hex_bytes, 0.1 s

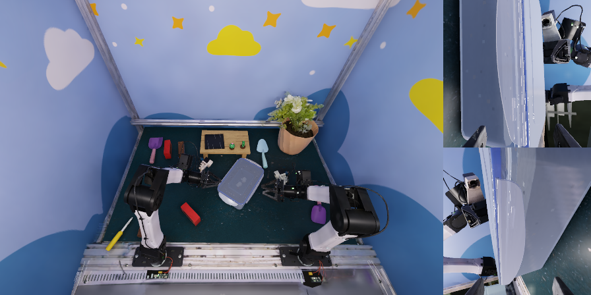R 226 801 391, -93 30 21, 29 95 -9, 55. L -3 797 424, 96 27 -8, 25 -94 -22, 56. Camera 880, 2 78 63, 100 -2 0

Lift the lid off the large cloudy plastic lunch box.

80080080080080080067180B7E68137DB8227AA663
